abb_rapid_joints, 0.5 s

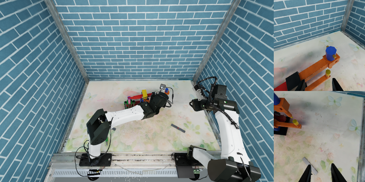R joints -15 62 68 -61 -18 -22, 275 -322 259, 60 14 -79, 23 -97 0, 30. L joints -61 109 88 -5 -35 -15, 349 -127 254, 85 -37 -37, -40 -92 -1, 41. Camera -123 35 861, 64 0 -77, 0 -100 -1
T_ROB_R: MoveAbsJ [-14.8,61.9,68.4,-61.2,-17.7,-22.5], vmax, fine, tool0;
T_ROB_R: g_MoveTo 30.1;
T_ROB_L: MoveAbsJ [-60.8,109.0,88.0,-5.1,-34.8,-15.1], vmax, fine, tool0;
T_ROB_L: g_MoveTo 41.1;

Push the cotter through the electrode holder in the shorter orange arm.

T_ROB_L: MoveAbsJ [-56.9,96.9,86.8,-28.4,-29.5,-17.6], vmax, fine, tool0;
T_ROB_L: g_MoveTo 40.3;
